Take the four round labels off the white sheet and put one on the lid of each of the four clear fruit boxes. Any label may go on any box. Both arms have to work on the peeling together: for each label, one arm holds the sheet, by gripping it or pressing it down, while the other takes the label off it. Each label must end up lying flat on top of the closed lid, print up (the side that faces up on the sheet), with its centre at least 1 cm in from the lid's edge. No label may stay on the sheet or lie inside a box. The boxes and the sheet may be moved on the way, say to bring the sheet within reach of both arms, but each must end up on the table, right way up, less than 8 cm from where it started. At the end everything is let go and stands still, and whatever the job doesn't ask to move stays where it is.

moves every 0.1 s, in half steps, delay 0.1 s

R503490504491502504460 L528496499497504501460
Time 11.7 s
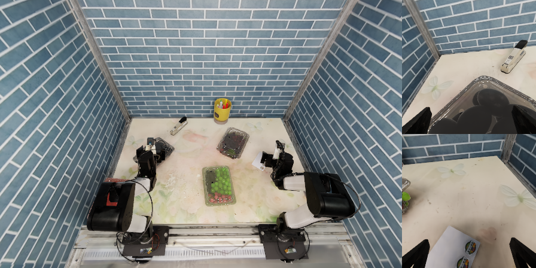C550 R602695380516542589599499483092 L433680381481526594597517515092

R503482506481506510460 L555492499494510499460
R506468519474510516460 L601492497489518499463
R507462526469512520460 L624482495489520499483
R506486528456514524460 L642478496489520499492
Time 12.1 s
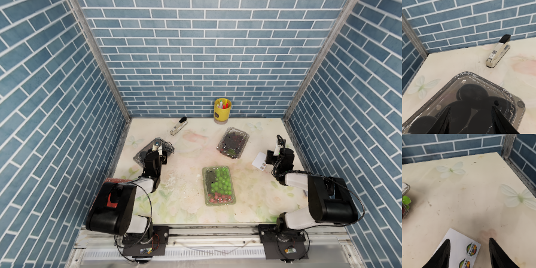C550 R603691383516549586598502481034 L445681380490532594598518504041

R504512522443516527476 L644484492486518497500
R500534525434518531494 L642492491483516498500
R499554524429518533500 L641502490480514499500
R495562518426520533500 L641512490478516500500
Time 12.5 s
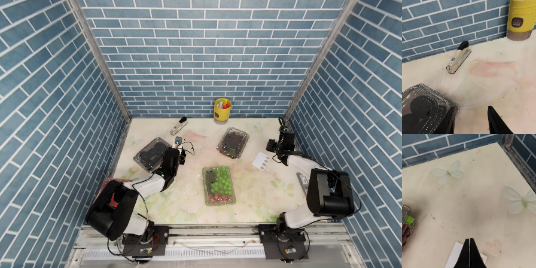C550 R603687392515566574596508474000 L473678379508536593597517485036

R493562512425520535500 L642516489477516501500
R489564499425522535500 L643512487478516502500
R483568489424522537500 L645508486479518500500
R472574447417524542500 L647508482479518500500
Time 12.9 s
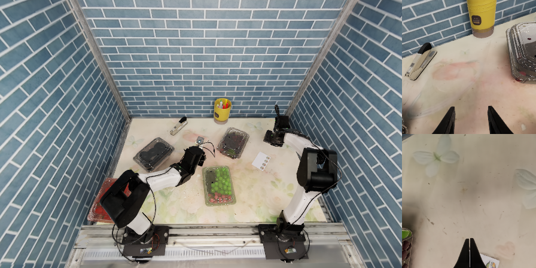C550 R602693401508587549592513462000 L500679376521546586594515469036

R463576415409526545500 L645510481478518502500
R462562392410526543500 L650512477478520502500
R465548391415526541500 L652514474477522501500
R473526409439518529500 L651516471477524501500
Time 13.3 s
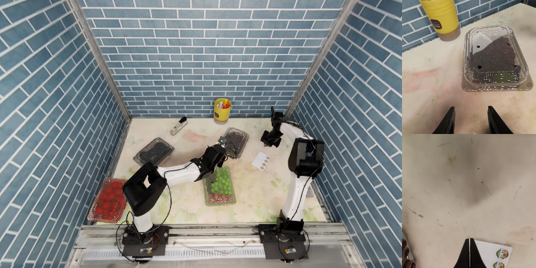C550 R598703397494599514584513448000 L527679373532552579589512455036

R483510434460512520500 L652516469476526503500
R488498453477508510500 L651518466476526503500
R493496471483504507500 L651522466476526503500
R495498479488504505500 L644538467475526505500
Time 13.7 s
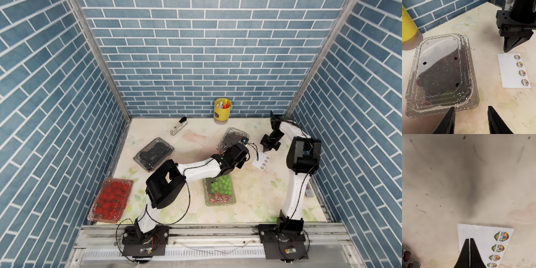C550 R596706389486599498580510441000 L554679370544558568581507442036

R498498483489502503500 L636554470474526507500
R499502486492502503500 L617580476480518508500
R501502489493502501500 L602596481485510508500
R501502494 L579608487489502508500
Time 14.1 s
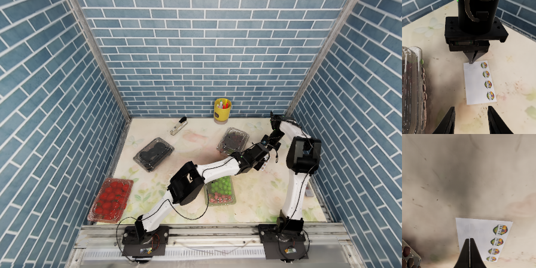C550 R595705388484599494580509440000 L578685367552563557573502431036

L566608494492500507500
L544588498493498505500
L531566505496496503500
L516534504
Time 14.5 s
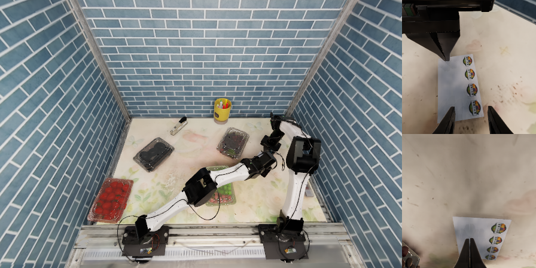C550 R595705387484598493579508440000 L589702365552567554571502430036

L507512504
hold
hold
hold
